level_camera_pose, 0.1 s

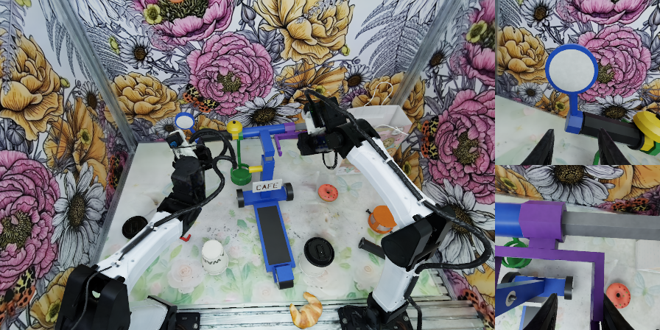R 188 574 563, -15 76 64, 97 0 22, 41. L -159 538 529, -13 1 99, 93 -35 13, 44. Camera 860, 0 77 64, 100 0 0
R547643391485576564597500522041 L460635382487501599593465513044

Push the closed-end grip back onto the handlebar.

R552635384487574566598500520042 L460634382487501599593465513044
